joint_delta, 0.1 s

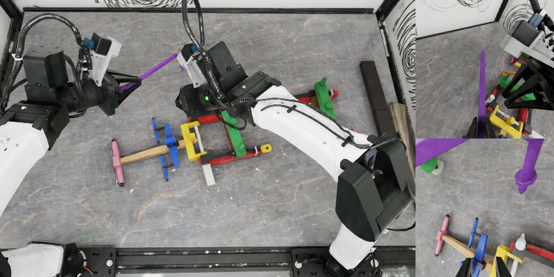R joints 39 108 84 -29 -15 20, 356 45 153, 29 58 -76, 48 -78 -41, 24. L joints -6 82 55 -10 45 6, 368 147 219, 50 -76 -42, -70 -63 33, 6. Camera -7 5 853, 36 -2 -93, -1 -100 2

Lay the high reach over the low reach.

R460522541341346199501 L500500498500500500494
